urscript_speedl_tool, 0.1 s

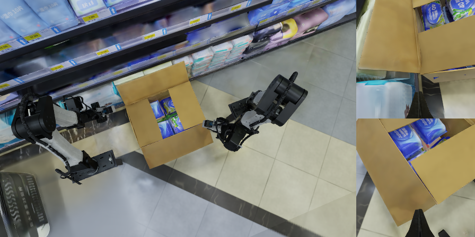R 158 1011 130, -65 75 13, 19 0 98, 0. L -339 1017 236, 66 61 43, 28 33 -90, 0. Camera 1251, 0 98 18, 100 0 0

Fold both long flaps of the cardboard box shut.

speedl(in_tool([-0.001, 0.000, 0.005, -0.02, 0.03, 0.02]), a=5) # right
rq_move(255) # right
speedl(in_tool([0.000, 0.000, 0.000, 0.02, 0.02, -0.02]), a=5) # left
rq_move(255) # left
